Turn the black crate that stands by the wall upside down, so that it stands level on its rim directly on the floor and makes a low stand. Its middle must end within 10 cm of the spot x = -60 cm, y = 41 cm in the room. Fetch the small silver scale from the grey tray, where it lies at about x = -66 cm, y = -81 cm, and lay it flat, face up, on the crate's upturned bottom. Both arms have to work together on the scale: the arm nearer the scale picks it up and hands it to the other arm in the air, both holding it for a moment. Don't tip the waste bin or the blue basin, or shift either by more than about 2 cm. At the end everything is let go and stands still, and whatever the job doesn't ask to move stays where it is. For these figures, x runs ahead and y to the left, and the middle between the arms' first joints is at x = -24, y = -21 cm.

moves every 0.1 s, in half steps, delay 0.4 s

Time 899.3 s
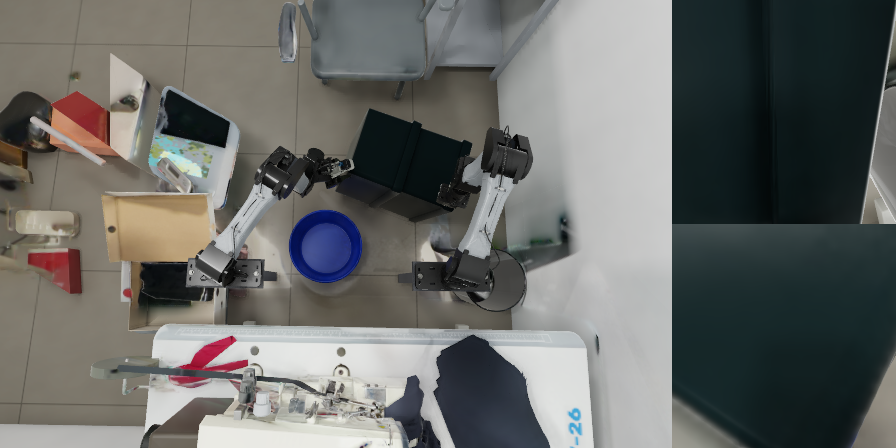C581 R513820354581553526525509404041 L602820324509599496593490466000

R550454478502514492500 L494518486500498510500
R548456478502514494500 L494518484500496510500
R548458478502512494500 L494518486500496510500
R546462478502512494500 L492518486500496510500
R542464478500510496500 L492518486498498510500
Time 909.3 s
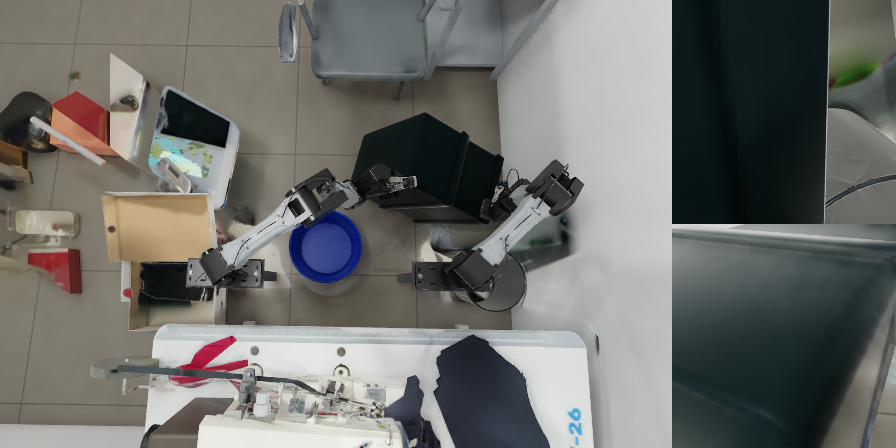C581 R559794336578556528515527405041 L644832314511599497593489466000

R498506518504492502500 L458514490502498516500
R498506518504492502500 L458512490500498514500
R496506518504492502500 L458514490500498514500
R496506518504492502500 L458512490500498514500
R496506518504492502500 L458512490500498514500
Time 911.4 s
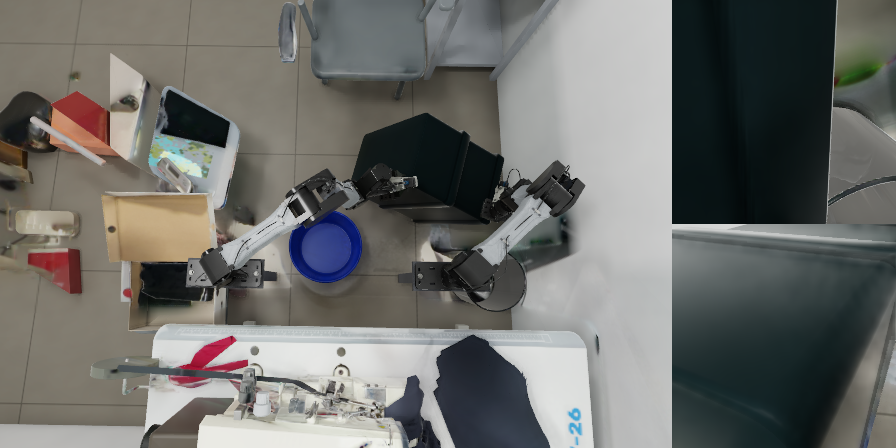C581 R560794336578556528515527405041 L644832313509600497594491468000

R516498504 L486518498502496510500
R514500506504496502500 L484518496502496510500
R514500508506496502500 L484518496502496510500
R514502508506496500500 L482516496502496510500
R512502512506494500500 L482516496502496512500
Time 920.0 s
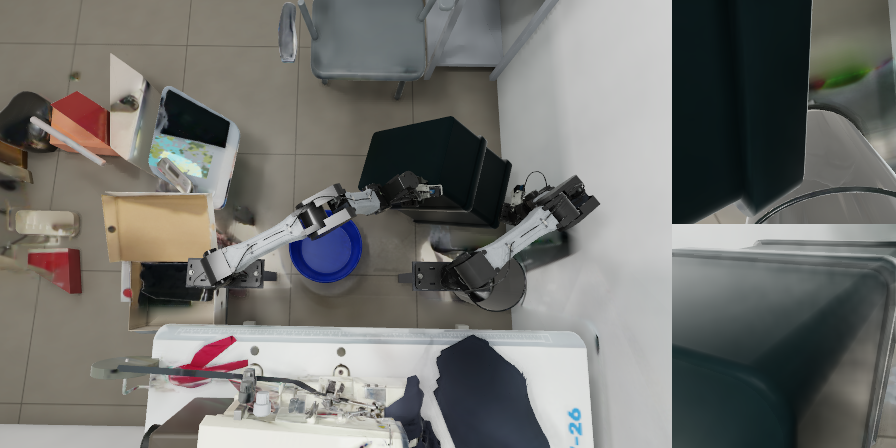C581 R578792330577557528510532406041 L658832310501600498596499471000

L490484510500500500506
L488466518
L484446530
L486418552500502498511
L490400568502504496511
L486394572504504494513
L478400568502506494508
L464408562500508498511
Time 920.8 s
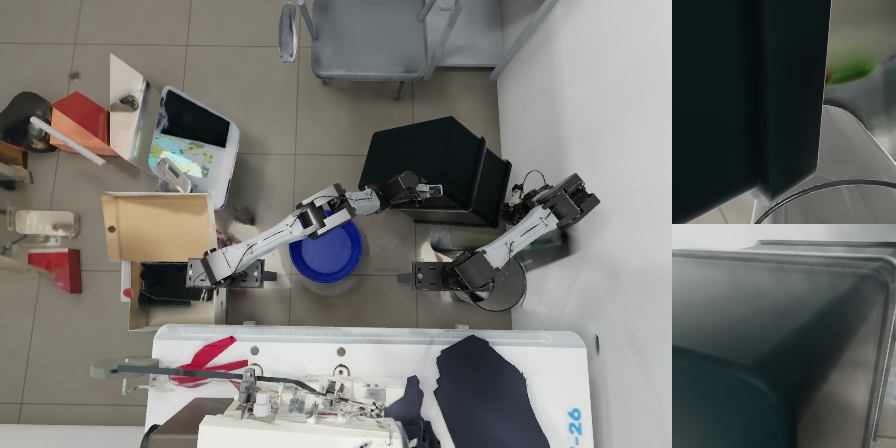C581 R578792330577557528510532406041 L656831310499600497596500472003

L458414560500508498508
L454416560500508498511
L452416560502508496508
L448416562502508496511
L444418560502508496508
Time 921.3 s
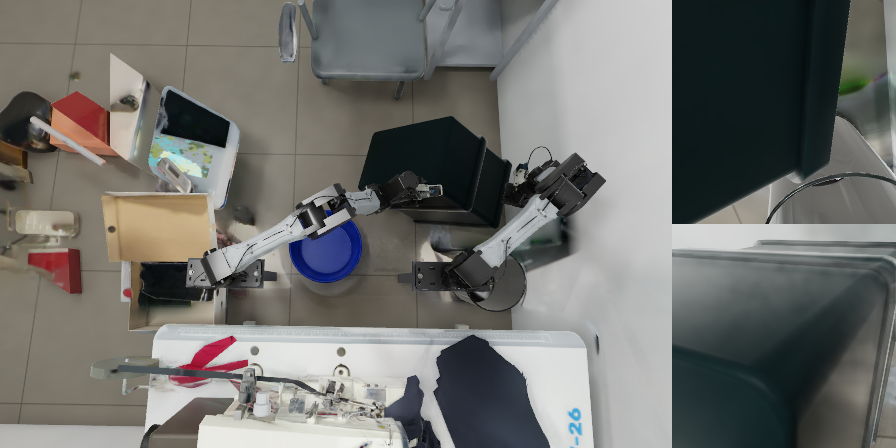C581 R578792330577557528510532406041 L652812324501600497596498473025

L440420560502508496511
L438422558500510496508
L434422556500510496511
L434422558502510496508
L438418562504510494511
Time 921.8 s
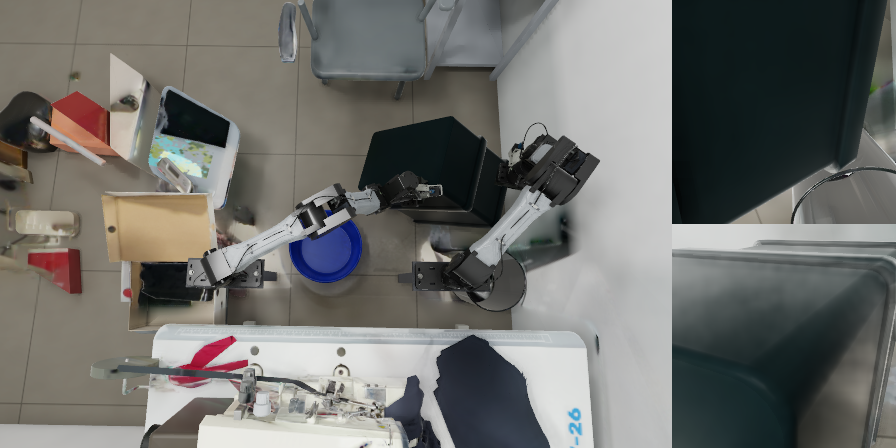C581 R578791330577557528510532406041 L643798336502600497596497474041

L440414566506510494508
L438414570508510492511
L436416570510510492508
L432424564510510494512
L432432558508510494508
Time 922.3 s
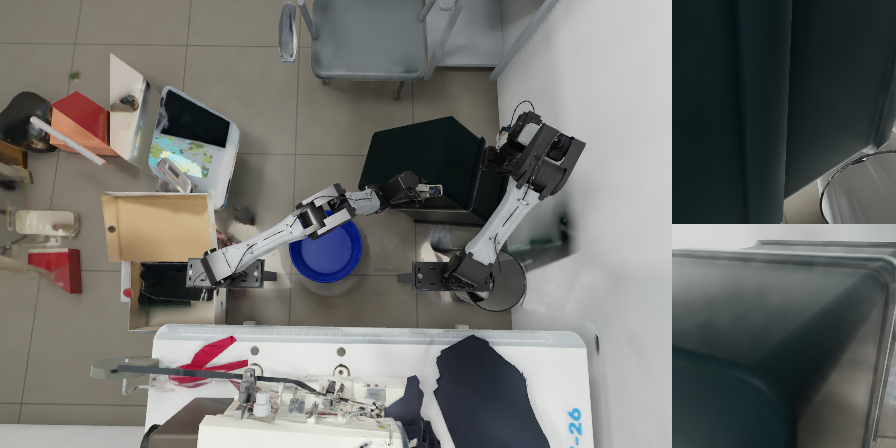C581 R578791330577557528510532406041 L627785345501600492596497474060

L450446546508510494500
L448454544508508494508
L448458540508508494508
L446460540508508494500
L464464532508508496500
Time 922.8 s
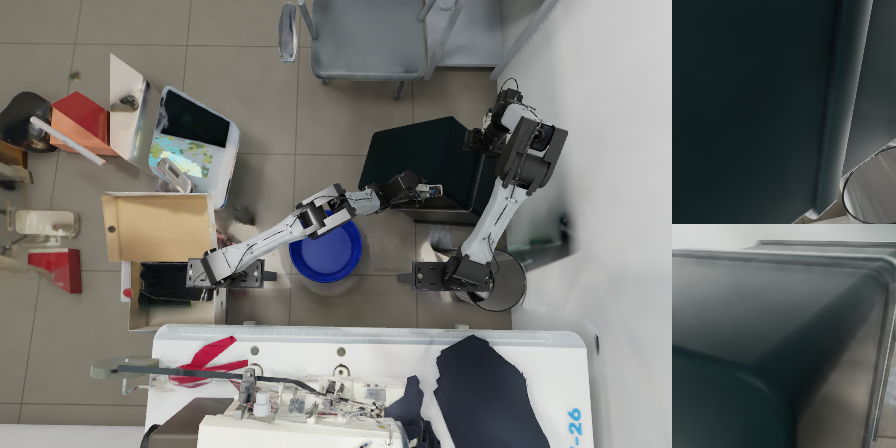C581 R578791330577557528510532406041 L612775355503600492596495473076

L470466528508508496505
L476468526508508496505
L472470526508506496500
L470470528508504496500
L476472524506504496500
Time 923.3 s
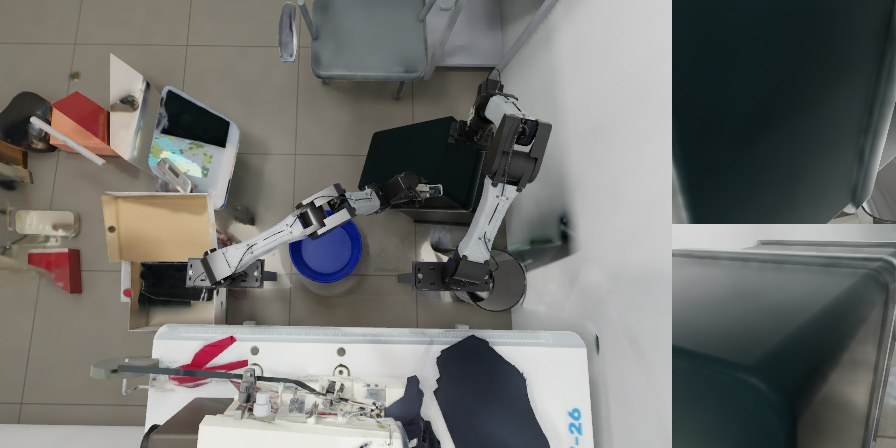C581 R578791330577557528510532406041 L602772359504600492596494472085

L480472522506504496500
L482476520506504496500
L480480518506504498500
L480480518506504498500
L484480516506504498500
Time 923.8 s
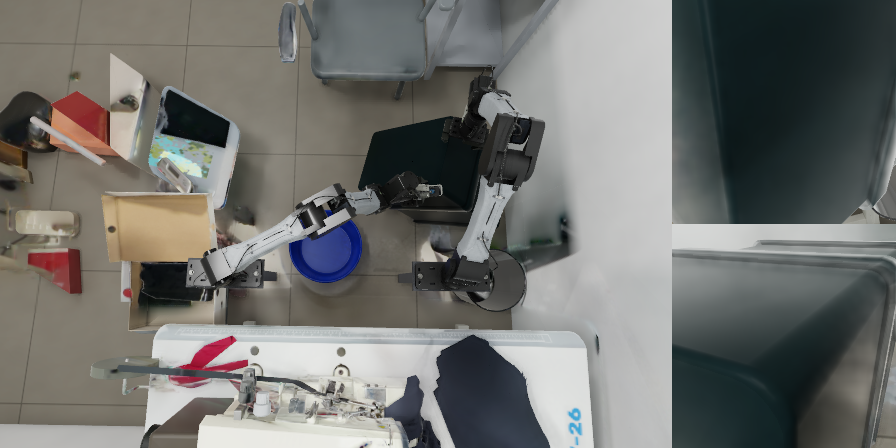C581 R578791330577557528510532406041 L597771361505600493596493472088

L490482514504504498500
L492482512504504498500
L494482514506504498500
L494484512504504498500
L494484510
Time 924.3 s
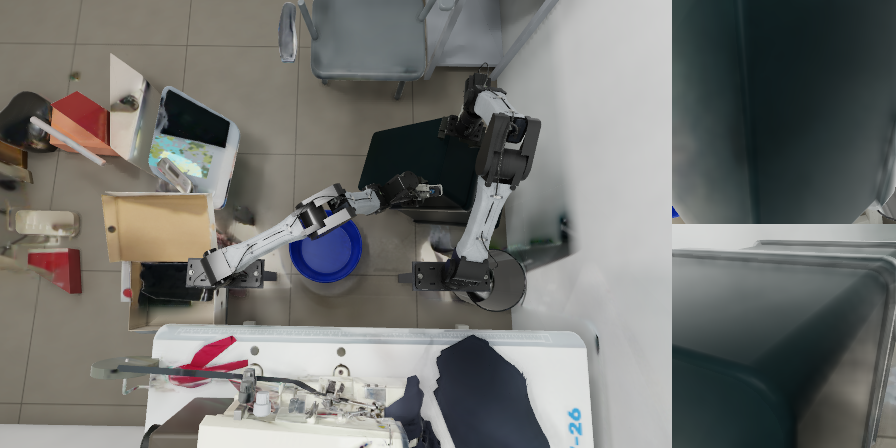C581 R578791330577557528510532406041 L595770363505600493596493471088

L496486510
L498488508
L500490504
L502490504
L502490504
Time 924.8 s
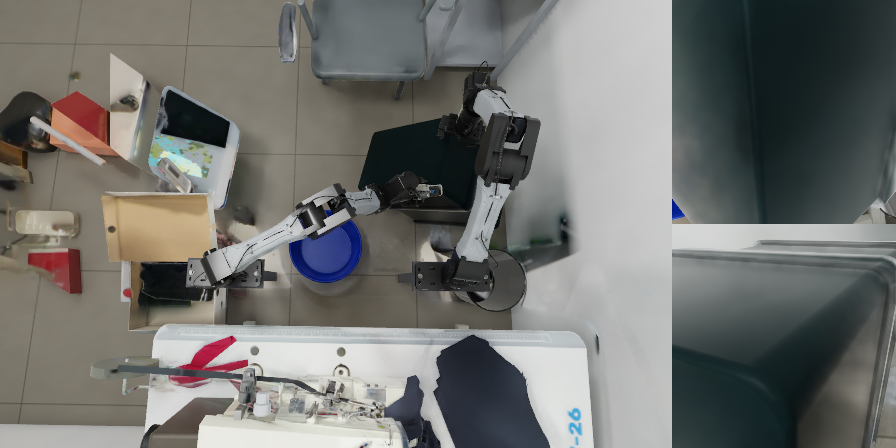C581 R578791330577557528510532406041 L594769363505600494595493470088

L500494504
hold
hold
hold
L500512500
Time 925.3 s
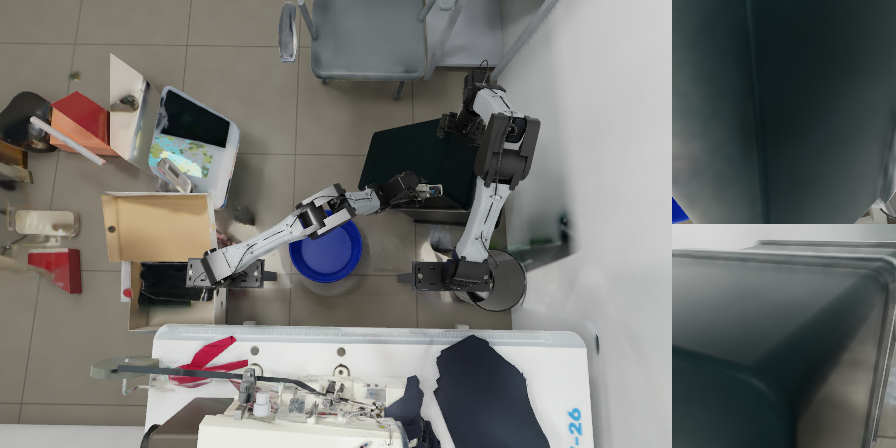C581 R578791330577557528510532406041 L594768364506600495595493469088

L498526500
L496546496
L496568494
L494586484
L494602470488500502500
L492596460484500502500
L492590458484500502500
L494584460486500502500
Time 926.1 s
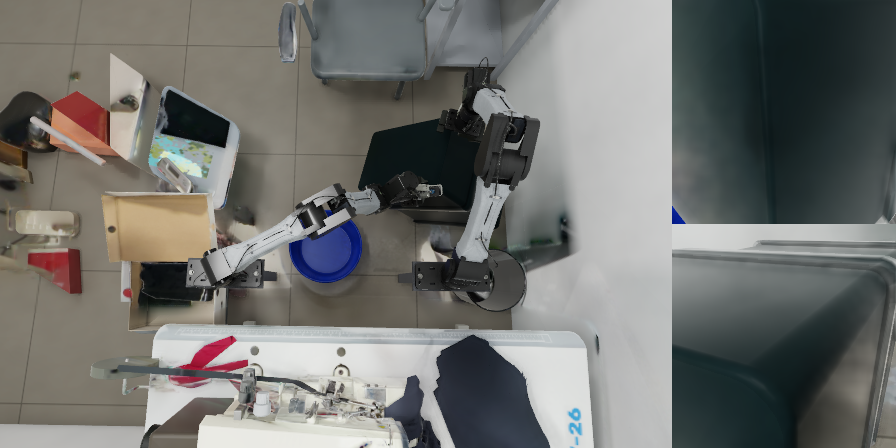C581 R578791330577557528510532406041 L594768368507600501595494469088

L494586458484500502500
L494586452482500502500
L492584454482500502500
L494578458486500502500
L494570460486500502500
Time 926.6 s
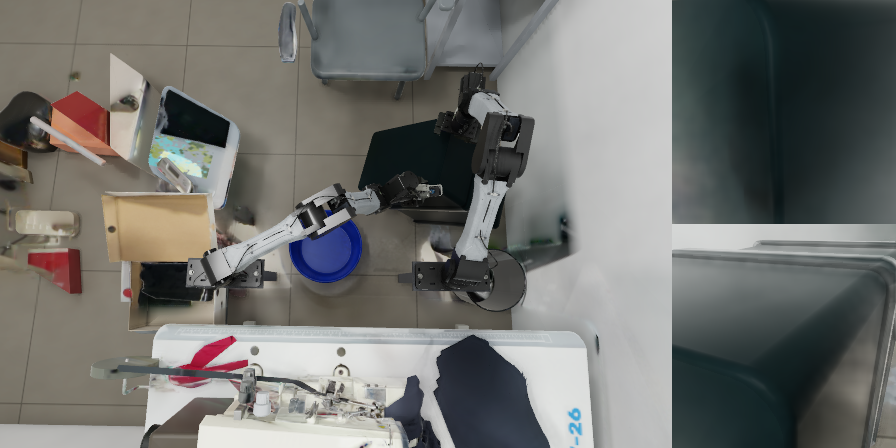C581 R578791330577557528510532406041 L594775369507600502595494469088

L494568460486500502500
L494570456484500502500
L494570458484500502500
L494568460486500502500
L494562464488500502495
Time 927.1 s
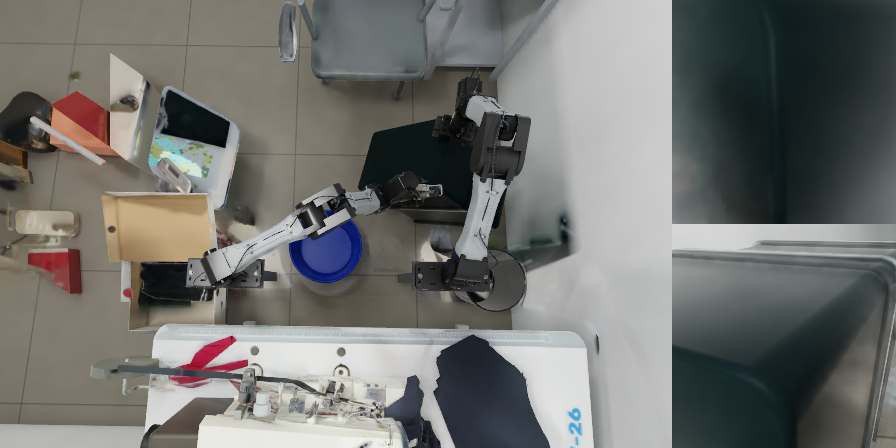C581 R578791330577557528510532406041 L594780369507600502595494469088

L494558464488500502495
L494556460486500502495
L494556460486500502495
L494556460486500502495
L494550462488500502495
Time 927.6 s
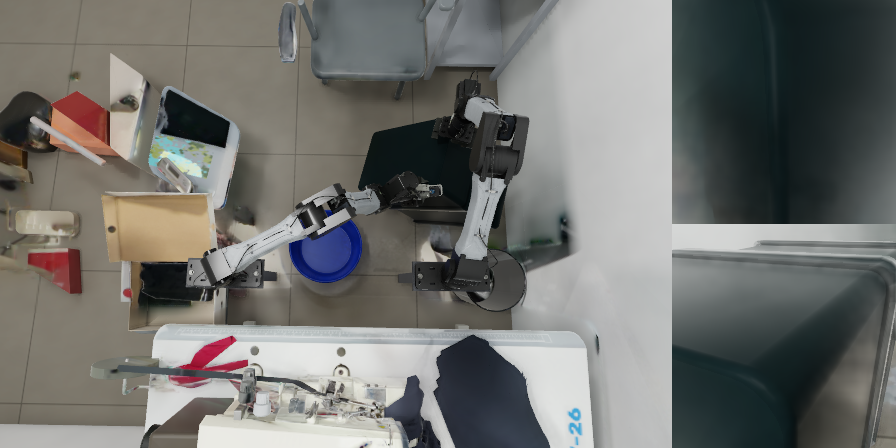C581 R578791330577557528510532406041 L593782368507600501595494469087

L496532472490500502495
L498514488496500500495
L500510492496500500495
L500510492496500500495
L500510492496500500509
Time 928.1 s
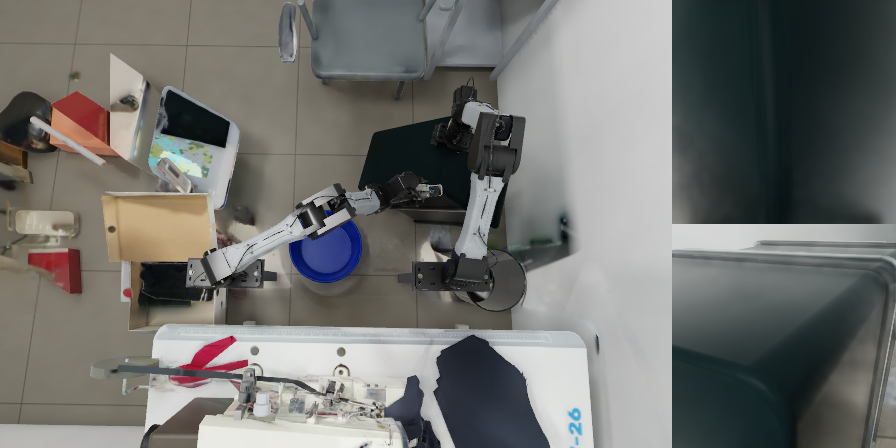C581 R578791330577557528510532406041 L593787365506600497595493470078

L500510492
L500508492
L500510492
L500508492
L500508494
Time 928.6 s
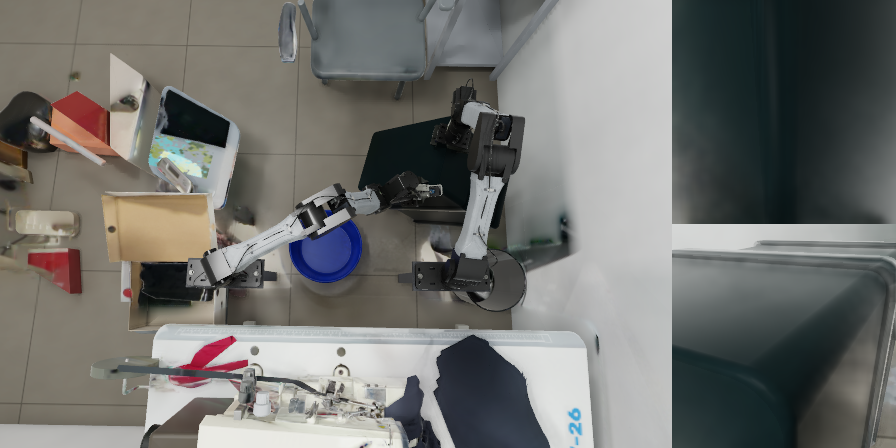C581 R578791330577557528510532406041 L593788365506600496595493470077

L500508494
L500508494
L500508494
L500508492
L500508494
L500508492
L500508494
L500508492
L500508492
L500508492
L500508492
L504506496
L506506498
L514504496500500502500
L522504492
L532504488500500504500
L542502484
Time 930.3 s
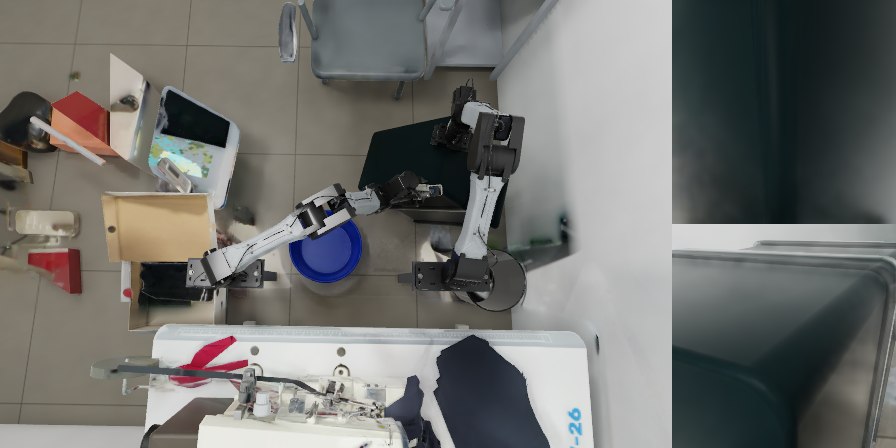C581 R578791330577557528510532406041 L593788365506600496595493470077

R500500500500500500519 L554502480502500506500
R500500500500500500519 L562502478502498506500
R492500498500500500519 L564502478
R484498496500500500510 L560504478502500504500
R464500490 L560504478
R448500484 L562504476502500500500
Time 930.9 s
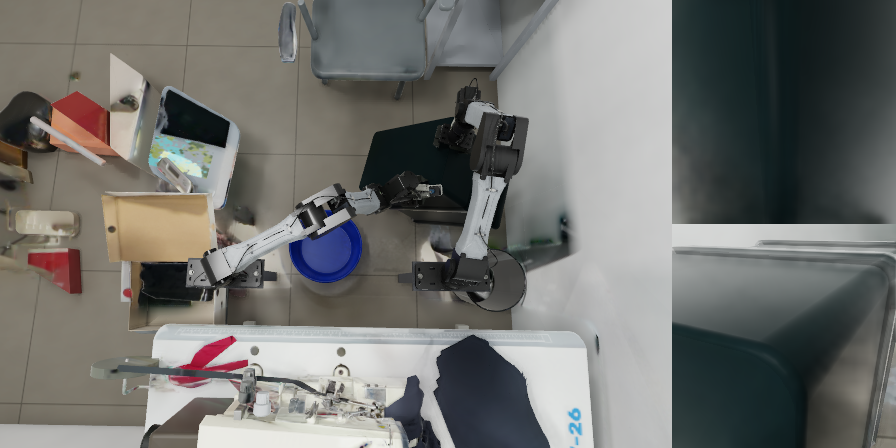C581 R578791330577557528510532406055 L595787364504600495595495470077

R432498480 L564506476502500500500
R420494479 L564506476
R412496481496500506500 L564506476502500498500
R408498483496500506500 L564508474
R408498481 L564508474500500496500
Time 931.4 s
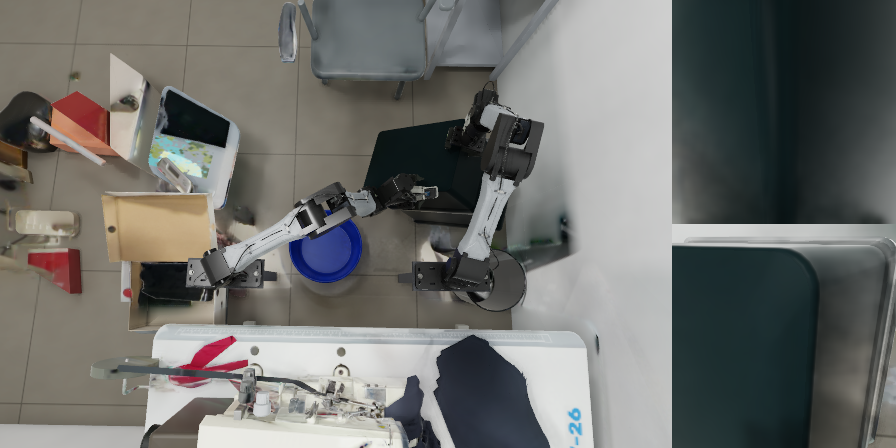C581 R573790328578555528511533406069 L603787362498600496595501470077

R412500479 L564510474
R434504484 L552508478500498494500
R444504486 L548510480
R448502486 L542510480
R452502488 L532508484498496498500
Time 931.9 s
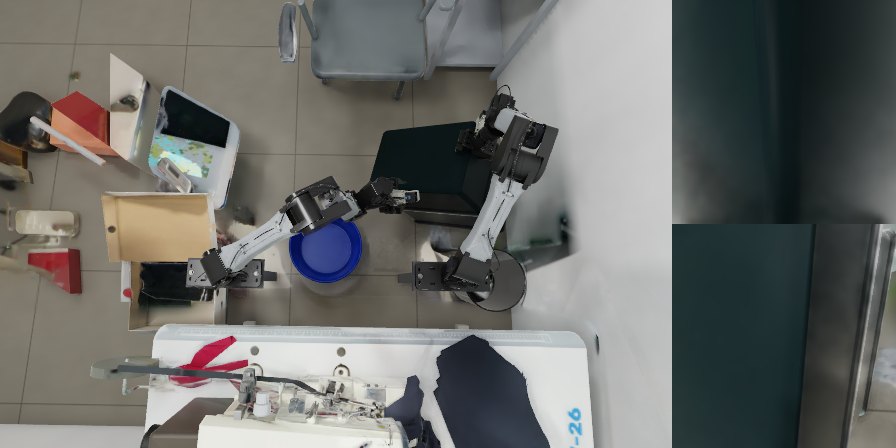C581 R559786324578555529511532406069 L610787360494600498595505469077

R460504492 L530510484500496500500
R466506494 L530510486
R470506494 L526510486500496504500
R476506494 L516508488
R480506496 L512508490500496504500
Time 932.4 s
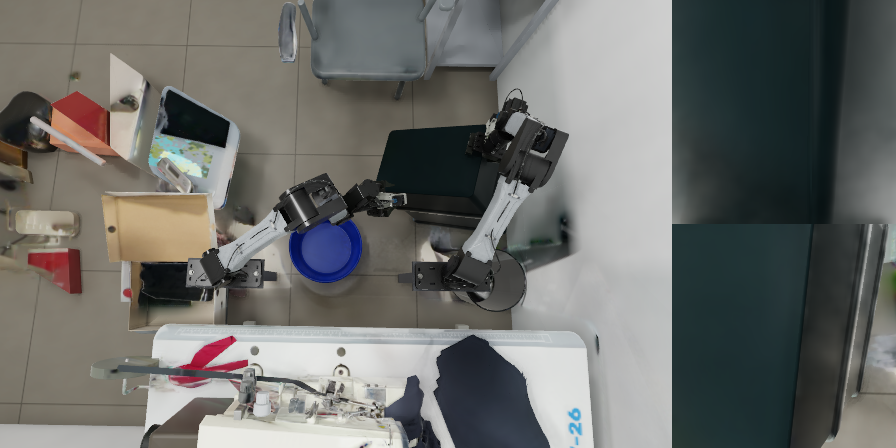C581 R549785321578556528511532406069 L619788357496600499595503468077

R484506498 L510506490500496504500
R484506498 L506506494500496508500
R484506498 L500506496502496508500
R484506498 L500506498502496508500
R488506498 L496506496502496508500
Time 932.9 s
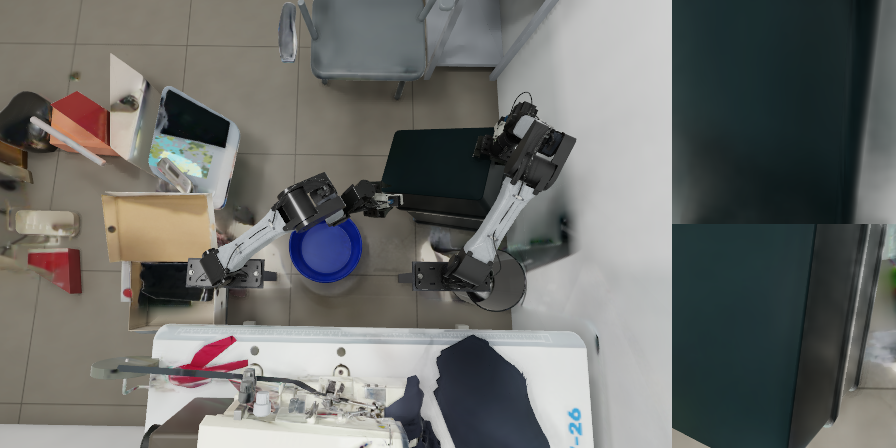C581 R546785321578556528511532406069 L626788355498600499594502467077

R494504498 L492504498502494508500
L490504500504494508500
L488504502504496508500
L484504500502496510500
L484504498502496510500
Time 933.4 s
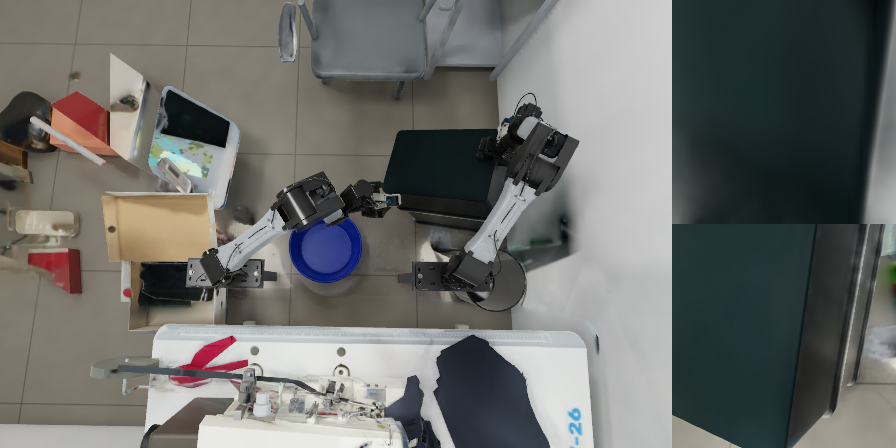C581 R544785320577557527510531406069 L629789354498600498594501467077

L486504500502496510500
L486504502502496508500
L486502502504496508500
L484502502502496508500
L482502500502496508500
L482502502502498508500
L482502504502498508500
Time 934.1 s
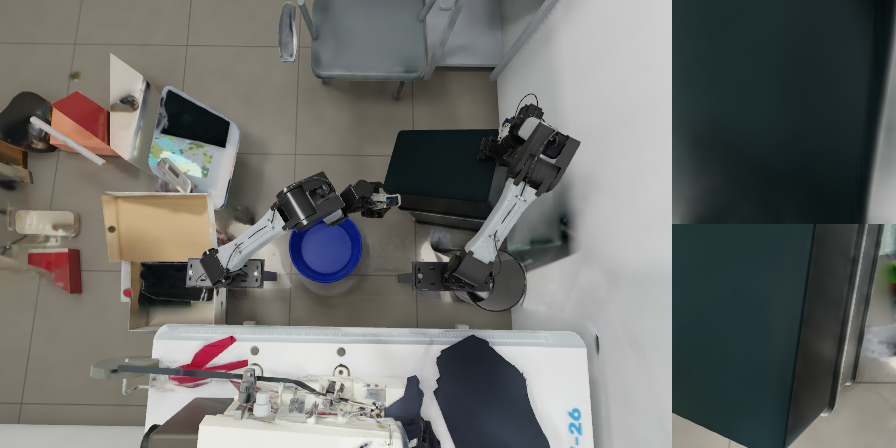C581 R544786320577557527510531406069 L630789354498600498594501467077

L482502504502498508500
L484506502504498510500
L488510498504498510500
L494510496504500510500
L498512492504500510500
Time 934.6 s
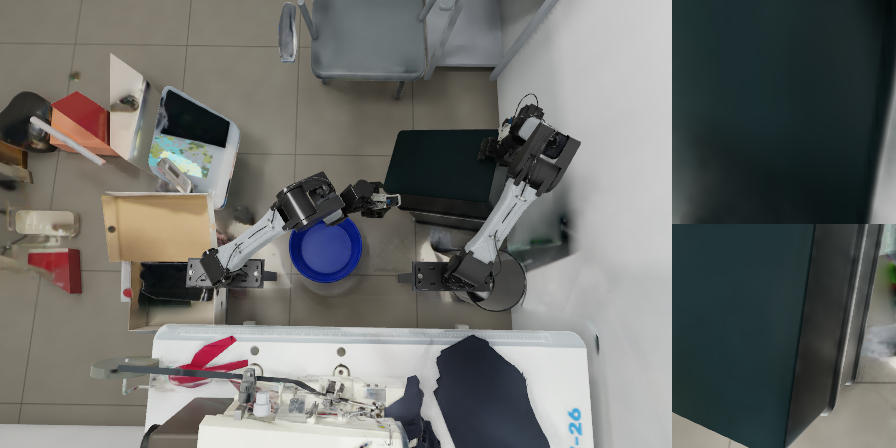C581 R544786320577557527510531406069 L630789354498600498595501469077

L504514490506500510500
L508514488508500510500
L510514486510500508500
L508516484508500508500
L506516482508500506500
